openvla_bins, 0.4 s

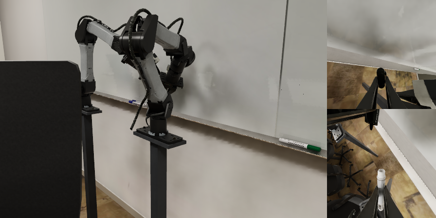R 8 -63 1219, -31 70 65, 95 24 20, 13. L -13 -139 1314, 78 52 35, 59 -43 -68, 18. Camera 330, 0 -98 -22

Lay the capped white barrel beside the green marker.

132 121 129 132 133 136 0 135 128 116 120 126 117 0
